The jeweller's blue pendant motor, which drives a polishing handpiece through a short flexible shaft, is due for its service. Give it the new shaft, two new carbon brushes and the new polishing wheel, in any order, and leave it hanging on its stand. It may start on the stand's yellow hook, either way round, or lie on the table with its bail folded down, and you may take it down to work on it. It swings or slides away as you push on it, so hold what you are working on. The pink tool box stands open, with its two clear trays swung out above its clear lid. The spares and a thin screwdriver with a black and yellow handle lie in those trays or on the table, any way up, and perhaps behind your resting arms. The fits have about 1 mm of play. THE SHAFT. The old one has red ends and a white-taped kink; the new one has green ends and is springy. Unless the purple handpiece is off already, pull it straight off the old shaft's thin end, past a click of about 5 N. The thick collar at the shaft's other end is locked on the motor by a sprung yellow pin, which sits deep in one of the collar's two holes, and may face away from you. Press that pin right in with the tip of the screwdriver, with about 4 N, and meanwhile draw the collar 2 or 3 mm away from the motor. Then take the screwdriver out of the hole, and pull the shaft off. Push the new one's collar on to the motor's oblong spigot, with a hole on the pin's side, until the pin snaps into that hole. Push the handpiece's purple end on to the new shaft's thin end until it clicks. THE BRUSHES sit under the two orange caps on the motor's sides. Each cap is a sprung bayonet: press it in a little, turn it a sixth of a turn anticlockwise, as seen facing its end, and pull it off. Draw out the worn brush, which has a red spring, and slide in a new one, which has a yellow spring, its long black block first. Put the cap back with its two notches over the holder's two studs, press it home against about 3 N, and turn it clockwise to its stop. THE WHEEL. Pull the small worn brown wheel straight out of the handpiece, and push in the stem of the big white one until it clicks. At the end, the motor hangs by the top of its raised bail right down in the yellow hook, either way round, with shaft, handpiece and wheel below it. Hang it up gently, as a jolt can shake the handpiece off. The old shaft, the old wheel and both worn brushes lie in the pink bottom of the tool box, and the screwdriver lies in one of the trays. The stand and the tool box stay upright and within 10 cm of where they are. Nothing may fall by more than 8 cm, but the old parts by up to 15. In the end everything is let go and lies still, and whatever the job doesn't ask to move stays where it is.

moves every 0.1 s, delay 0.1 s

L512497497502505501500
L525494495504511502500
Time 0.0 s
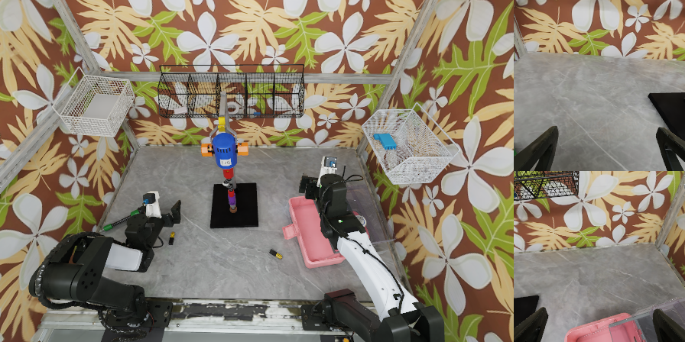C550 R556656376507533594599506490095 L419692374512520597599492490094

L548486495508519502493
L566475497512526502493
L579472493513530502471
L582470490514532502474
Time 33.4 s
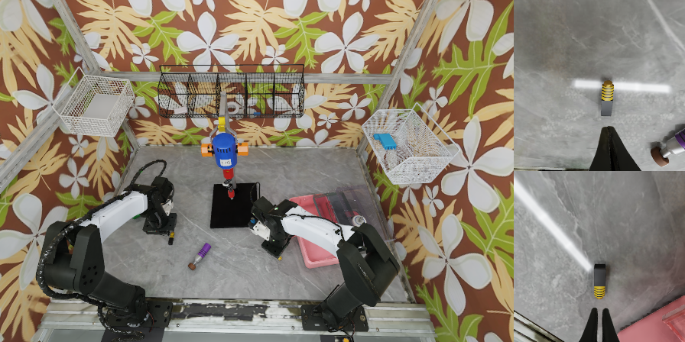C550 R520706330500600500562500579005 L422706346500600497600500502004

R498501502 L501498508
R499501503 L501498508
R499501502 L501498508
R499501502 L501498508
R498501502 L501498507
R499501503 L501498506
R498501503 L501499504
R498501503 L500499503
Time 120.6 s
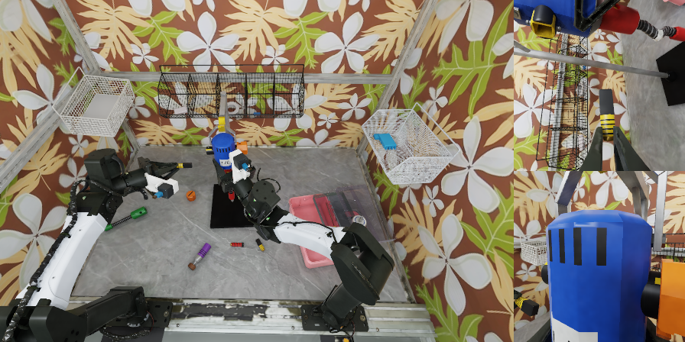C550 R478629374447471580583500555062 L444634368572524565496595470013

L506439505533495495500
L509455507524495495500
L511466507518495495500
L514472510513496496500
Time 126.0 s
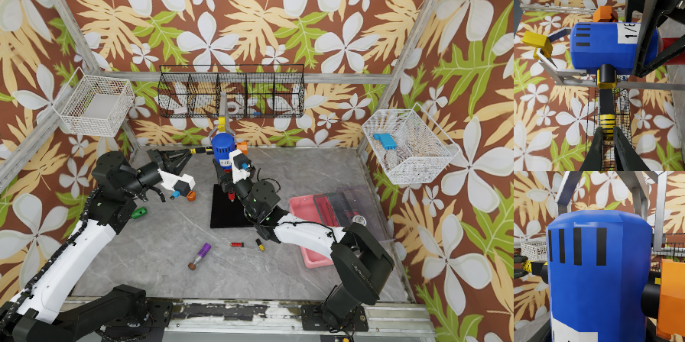C550 R478629374447471580583500555062 L457620368573502568501600496013

hold
L502501500500499501500
L504501502501497501500
L506500501501498501500
L507500500
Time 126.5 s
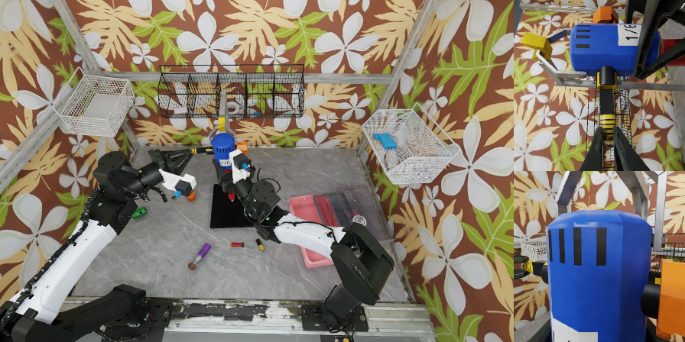C550 R478629374447471580583500555062 L458620368573501569501600496013

L503500501
L502500501
L501500500
hold
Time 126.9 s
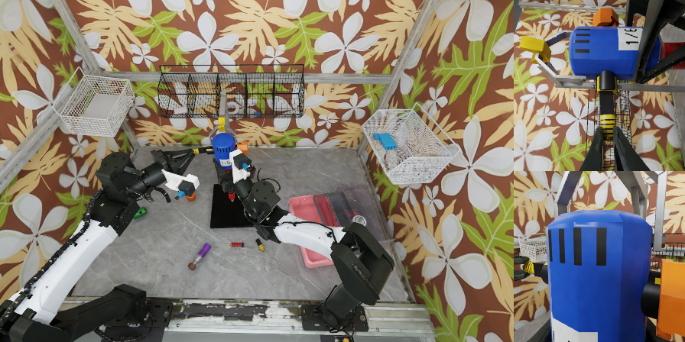C550 R479629374448471580584501555062 L459620368572501569501600496013

hold
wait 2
L505495502502500500500
L509489505503499498500
L514489505503500498500
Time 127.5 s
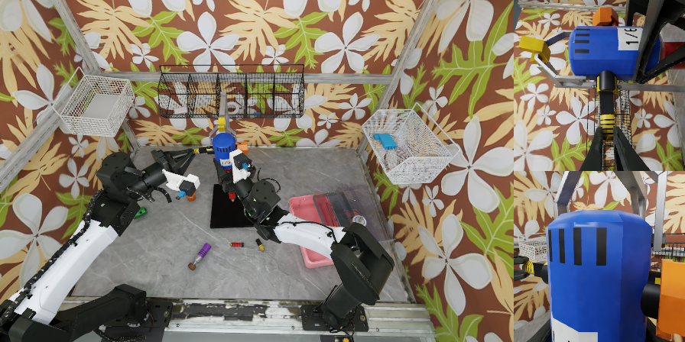C550 R479629374448471580584500554062 L459621368572502570501600497013

L514488505502500498500
L507489504
L506489503
L506490503501500498500
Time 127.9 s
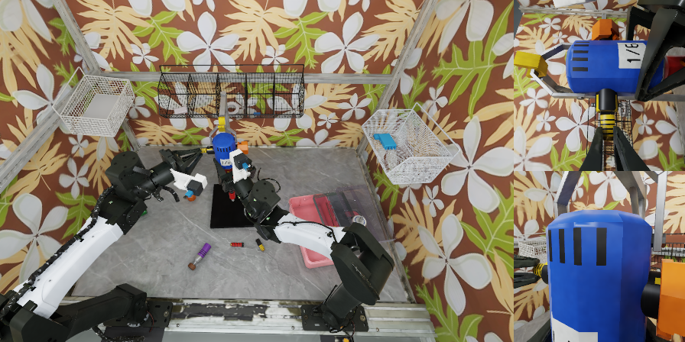C550 R479629374448471581584500554062 L464620368573501569501600497013

L508490503
L506493502
L503496500500500499500
L500499500499500500500
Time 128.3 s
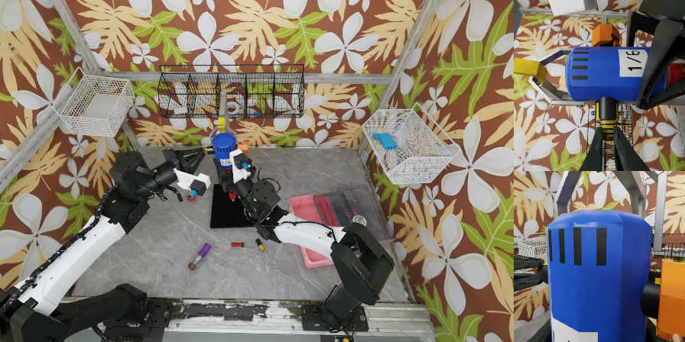C550 R479629374448471581584500554062 L466620369573501568501600497013

L499501499
hold
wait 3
L499501499498501500517
L499501499498501500517
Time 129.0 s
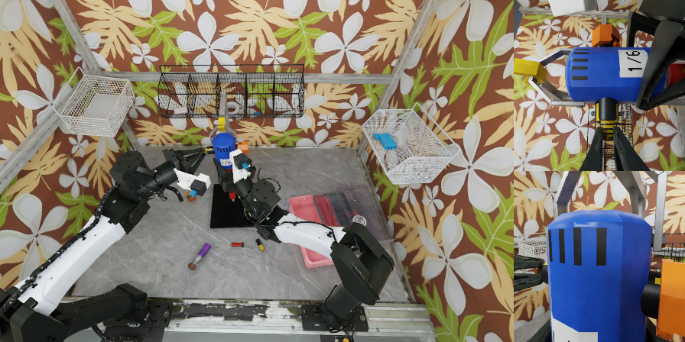C550 R479629374448471581584500554062 L466620369573501569501600497016

L499500499498500500511
hold
L500498499
L499497500
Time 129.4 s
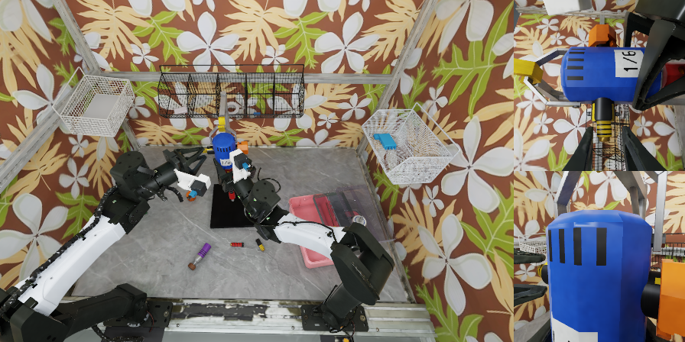C550 R479629374448471580584501555062 L466621369573502569501600496030

L500497499500501500500
L500498498
L491504491498503501500
L482510484496504501500
L473510481495503501500
L470508481495502500500
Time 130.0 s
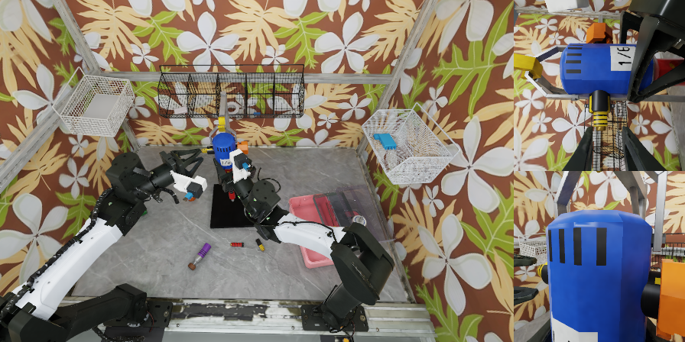C550 R479629374448471580584501555062 L462622367573503568500600495030

L478511489487499494500
L484519497478495489500
L487534510466489483500
L483544520457482479500
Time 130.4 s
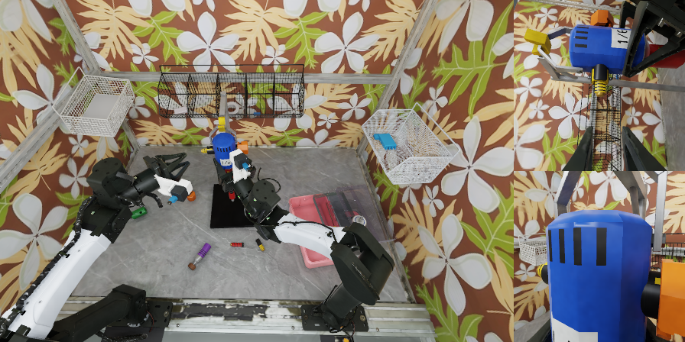C550 R479629374448471580584501555062 L455623364571506570506599485030

L482549524453478476500
L483551525451475474500
L483549523454473474506
L482546521457470475506
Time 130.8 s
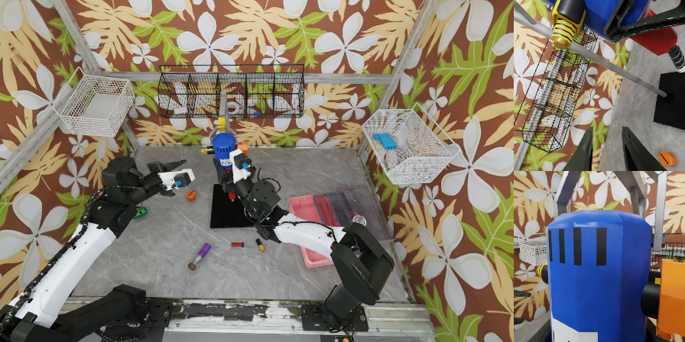C550 R479629374448471580584501555062 L450638370559527576531580448031

L483545520461469477509
L483545519464468478506
L482547519466464479510
L480549519467460479507
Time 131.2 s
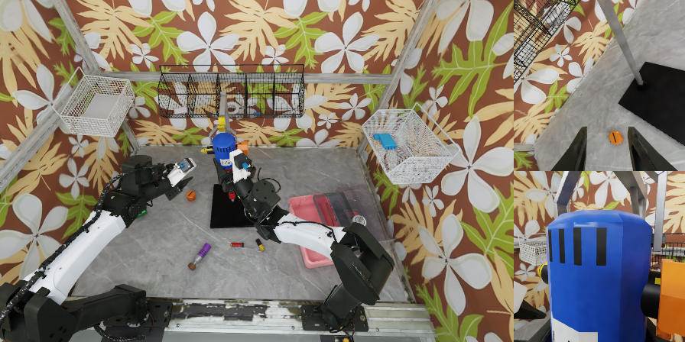C550 R479629374448471580584501555062 L446655376543549576561546436042

L478552520469455481511
L476554520470451482507
L475555520474449485508
L474556519478447487500
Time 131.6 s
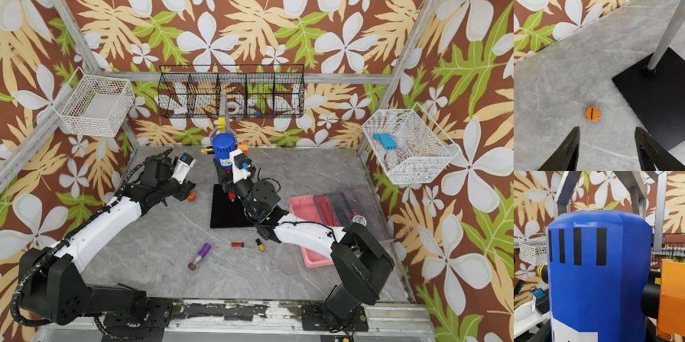C550 R479629374448471580584501555062 L441673382522569569589515456055

L475552516484450490500
L477548514488453493500
L480538512492461496500
L483530511495467499500
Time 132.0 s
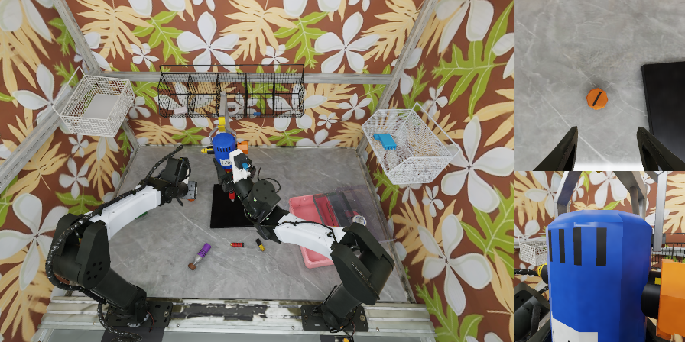C550 R479629374448471580584501555062 L437690386501581559600503494058

L487519509498476500500
L491513508500483501500
L496505507502491500500
L499499508503496499500
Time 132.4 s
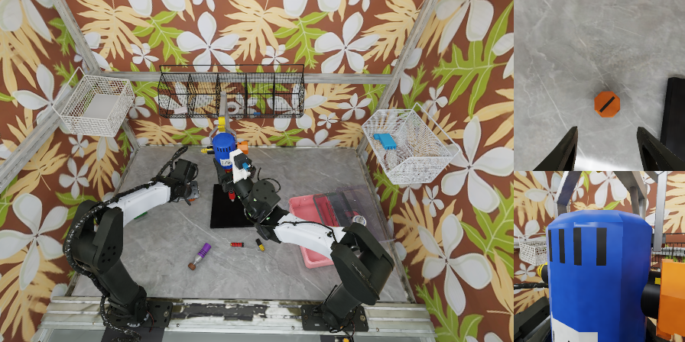C550 R479629374448471580584501555062 L434699389488584554598502520058

L500497507503498500500
L499499505
L498500503
L498501501
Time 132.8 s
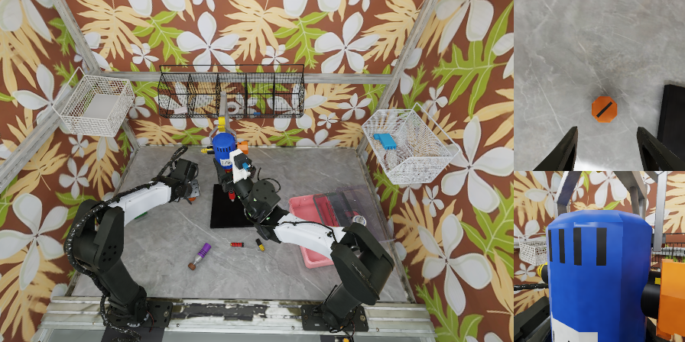C550 R479629374448471580584501555062 L434698391488582556597499523058

L498501501
L498502501
L498502500
L498502500
L497502500
L497502500
L497502500
L497502500
L497502500
L498512505499501501500
L499522510500502500500
L499531513
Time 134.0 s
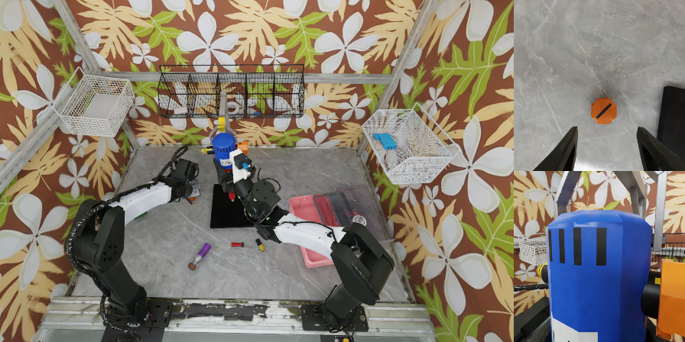C550 R479629374448471580584501555062 L434699391488582556597499523058

L499534512500503500500
L497528508
L497524505
L498519504
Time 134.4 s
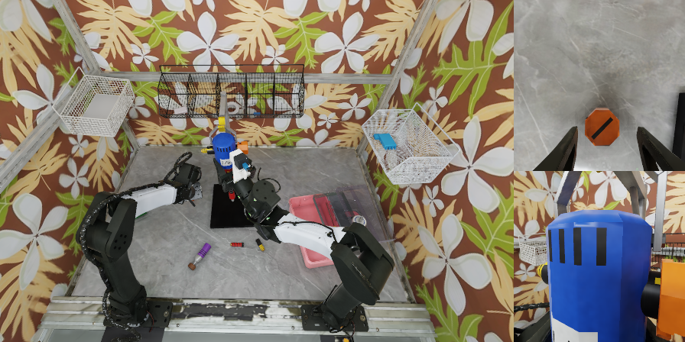C550 R479629374448471580584501555062 L434708395487582557597499523058

L499519503
L498520501498503500500
L498518499497502500500
L497517498497502500500
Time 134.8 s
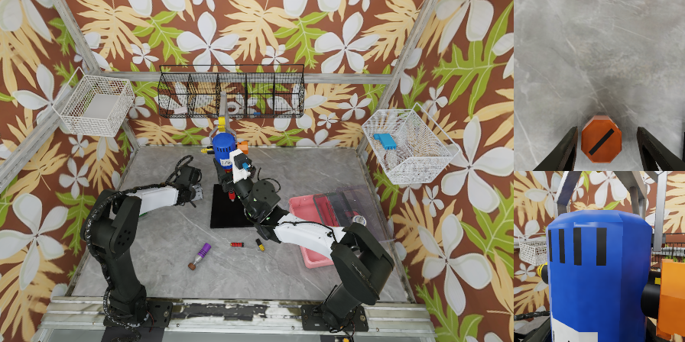C550 R479629374448471580584501555062 L434712396488581558597499522058

L497514497497502500500
L497509497497501500500
L497504496
L498503496
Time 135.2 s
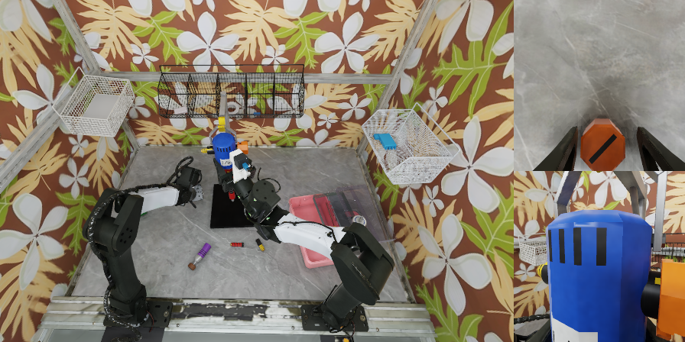C550 R479629374448471580584501555062 L434713397487581557597499522058

L498503496
L498503496
L498503497
L498503497
L498503497
L498503497
L498503497
L498502497
L498502497
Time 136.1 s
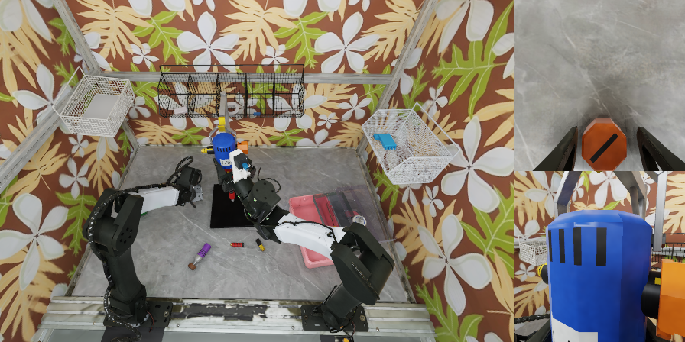C550 R479629374448471580584501555062 L433714396487581557597500522058

L499502498
hold
hold
L500501499499501500466
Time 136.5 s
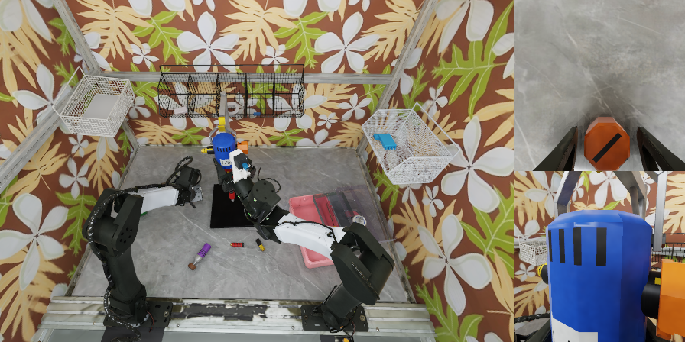C550 R479629374448471580584501555062 L433714396487582556597500522058

L500501499499501500466
L500501499500501500482
L500500499500501500489
L500500499500501500489
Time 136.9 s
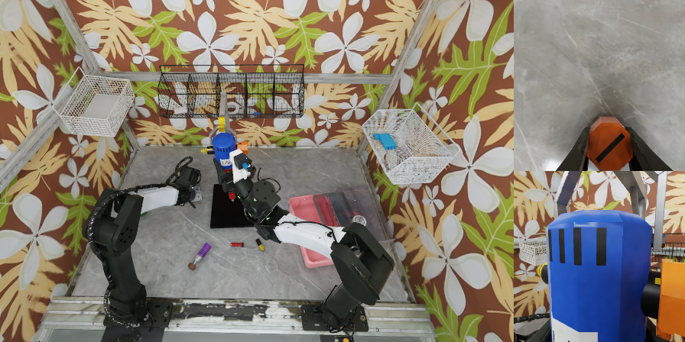C550 R479629374448471580584501555062 L433714396488582556598500522036

L500501499500500500489
L500501498499500501490
L500502497
L499491496498500501490
L499481495497500501490
L499470495
L500460498
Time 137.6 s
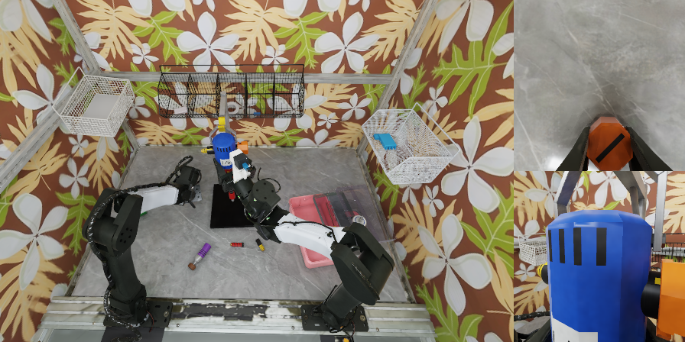C550 R479629374448471580584501555062 L433714395487583554598501522036

L501458501503500499490
L501463503505500499490
L501479501503500499490
L501490501
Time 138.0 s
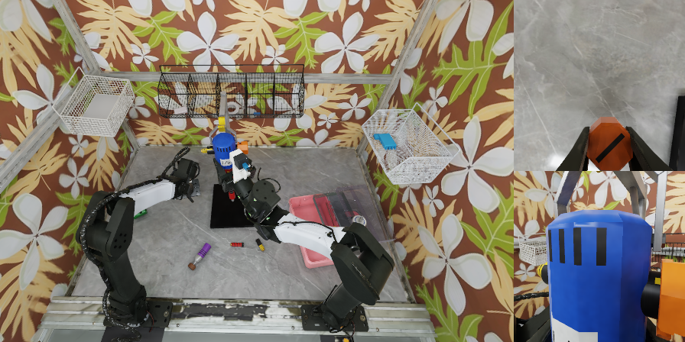C550 R479629374448471580584501555062 L433705396487583554598501522036

L501493502
L501493503
L501492503
L501493503
L501492503
L501492503
L501492503
L501493503
L501492503
L501493503
L501493503
L501493503
L501493503
L501493503
L506484497502498491490
L510476492501495484490
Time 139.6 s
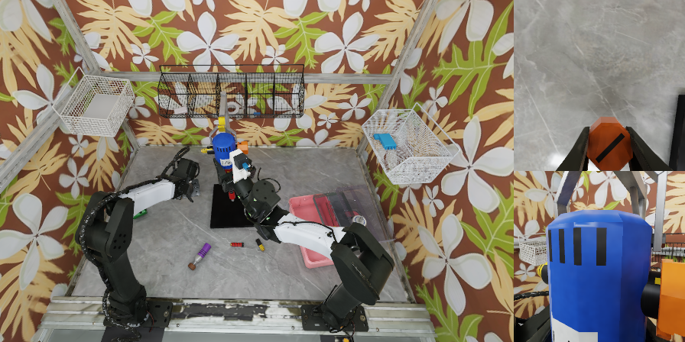C550 R479629374448471580584501555062 L433705395487584553598501522036

L517455488503491470490
L523439486505487461490
L528424482505486452490
L531416478504487446490
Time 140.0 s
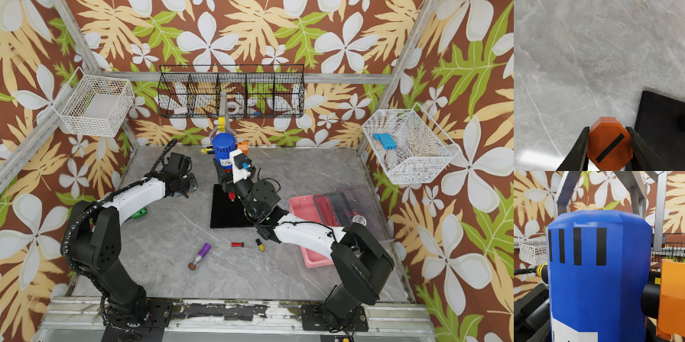C550 R479629374448471580584501555062 L437691392504582557592475529036

L532415474502490444490
L532416471500492444490
L533417469498496445490
L532417468497500446490
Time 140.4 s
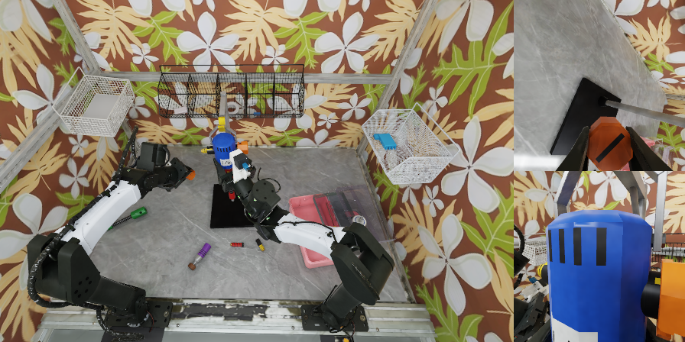C550 R479629374448471580584501555062 L443664386536567565563431536036

L530411470500505449490
L529405472503508451490
L528411473503511457490
L526419473503513463490
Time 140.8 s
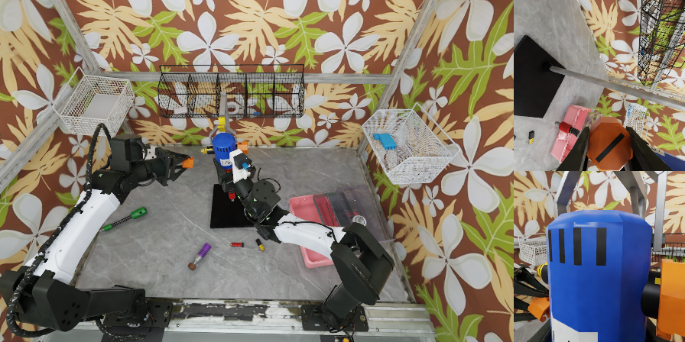C550 R479629374448471580584501555062 L448642378559547565529412537036

L522436477501513470490
L519450481500513476490
L521467489499510483490
L523478496500508489490
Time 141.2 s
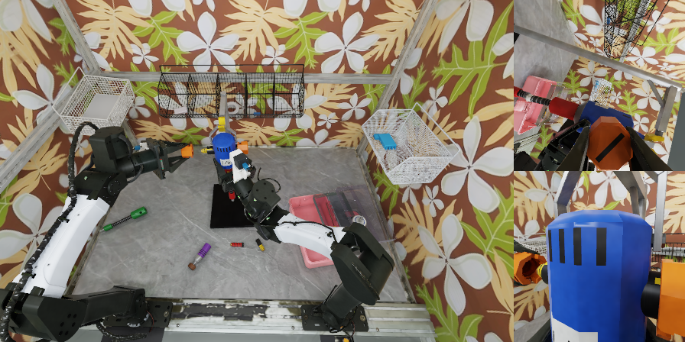C550 R479629374448471580584501555062 L454621372577524559501407536036

L524488502500505493490
L525494507501503496490
L516498509
L508498509
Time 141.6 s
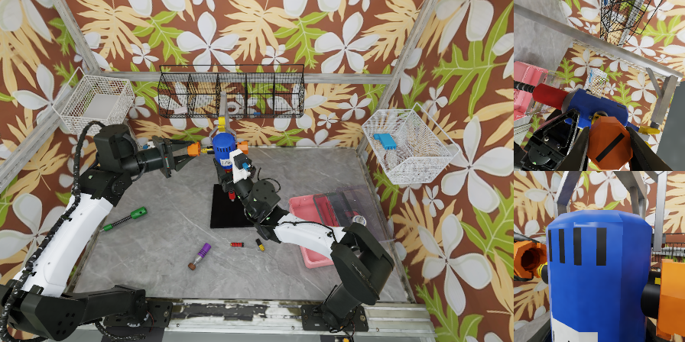C550 R479629374448471580584501555062 L460619371581521555498408538036

L502501505500498500490
L501507502498499501490
L501507502
L502506501
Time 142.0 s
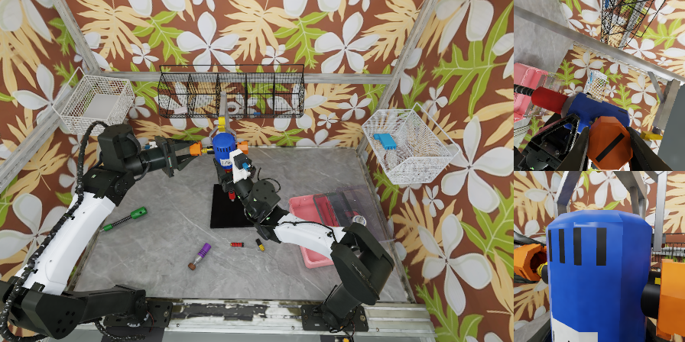C550 R479629374448471580584501555062 L461620372580522556497408539036

L502504501
L502503501
L502503501
L503502501
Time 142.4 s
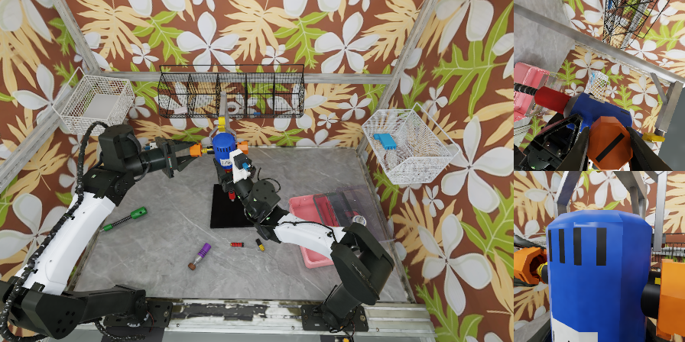C550 R479629374448471580584501555062 L460621371580523556498409540036

L503502501
L503502501
L503502501
L503502501
L503502501
L503502501
L503502501
L502502501
L502502502
L501502502
L501502502
L504502502500500498490
L507502503500499497490
L509503503500499495490
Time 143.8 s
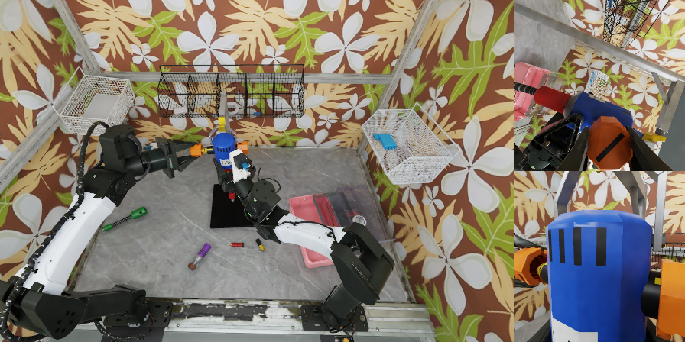C550 R479629374448471580584501555062 L461621371580523556498409540036

L507502503500498496490
L503499503501499497490
L501496502
L500497502
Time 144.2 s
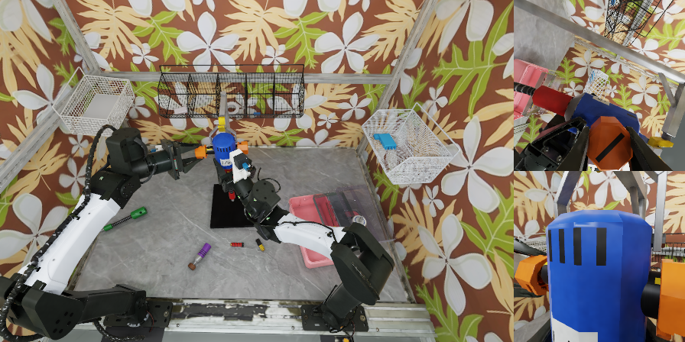C550 R479629374448471580584501555062 L464622371580521556496409541036

L500498502
hold
hold
hold
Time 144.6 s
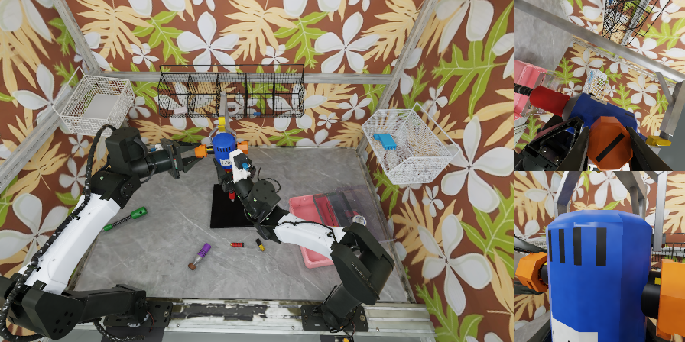C550 R479629374448471580584501555062 L464622372580521556495409540036

L502499503500499499490
L505499505500498499490
L506499505
L507500504
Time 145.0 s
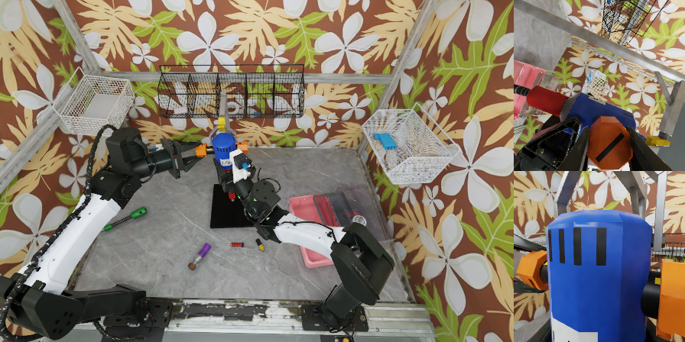C550 R479629374448471580584500554062 L465621372580520556494409540036

L507499504500499499490
L507499504
L506500502
L501501501499500500490
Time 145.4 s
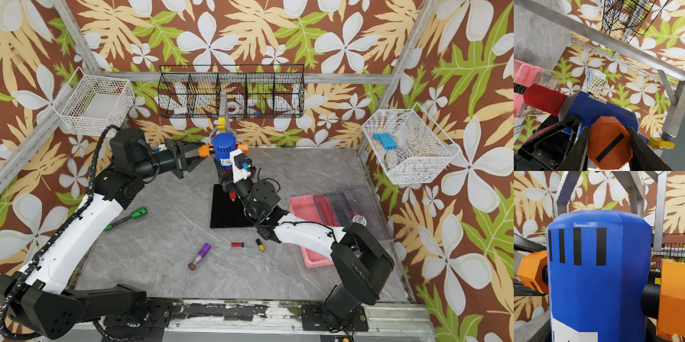C550 R479629374449471581584500554062 L466621372580520556494409540036

hold
R498500499
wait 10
R491504495500496498490 L508499501501502499490
R483508491500492496490 L516497501503504498490
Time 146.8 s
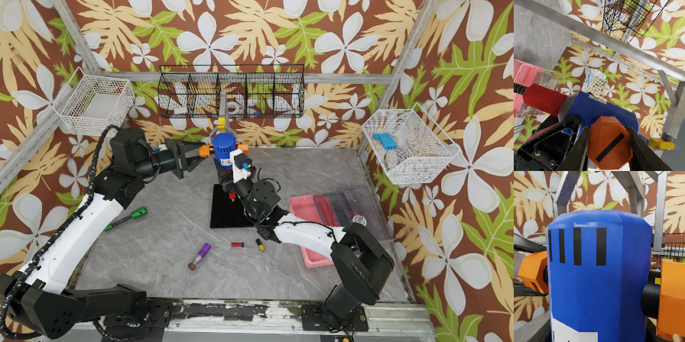C550 R479629374449471581584501554062 L467621372580520556494409541036

R478511487499490495490 L521498499505506498490
R472514484499487494490 L525500496506508499490
R471514483500487493490 L522496491510508499490
R471515482500487492490 L519493488513508499490
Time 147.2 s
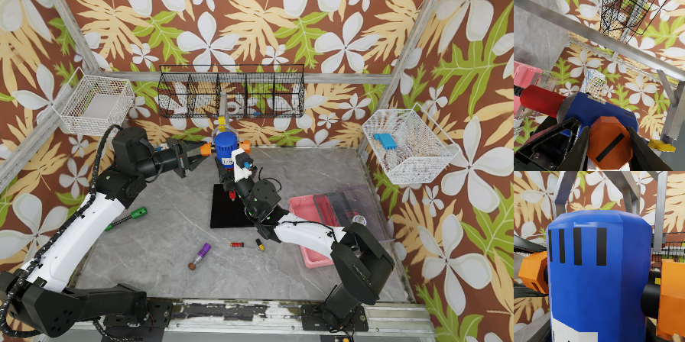C550 R480628375450471581585503553062 L468621372580519557493408539036

R470515482500487492490 L518494488515508500490
R470516482500487491490 L516495488515507500490
R472515483501487492490 L512495488515506500490
R472515483501487492490 L512497488514506500490
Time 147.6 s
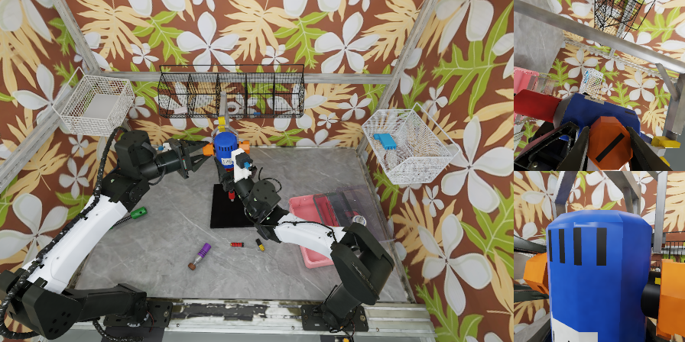C550 R480628374449471581584503554062 L469620372580514558494405532036

R472514483501487492490 L512498488510507500490
R472515483501488492490 L512500488506507501490
R472515483500488492490 L514504488497508500490
R472515483500487492490 L515507488490510500490
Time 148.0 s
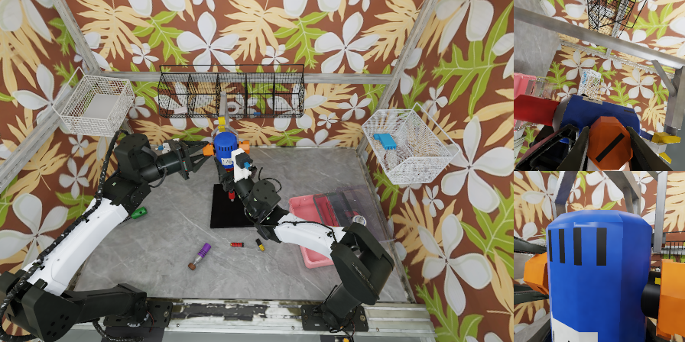C550 R480628374449471581584503554062 L469620372580511559494404527036

R472515483501488492490 L515506488488510499490
R472515484501488491490 L515505489488510499490
R472515484501488491490 L514501488496509499490
R472515484501488492490 L514498489503508499490
